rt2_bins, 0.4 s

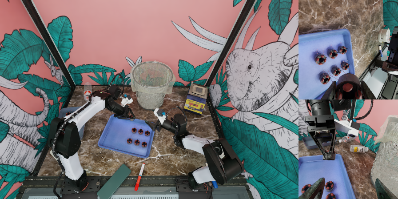R 323 -63 192, 54 84 -10, 84 -53 10, 80. L 324 51 172, -6 -68 -73, -30 -69 66, 35. Camera -125 -23 900, 63 -4 -77, -1 -100 4

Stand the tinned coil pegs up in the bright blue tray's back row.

0 129 128 127 128 128 127 29 130 142 102 166 98 90 193
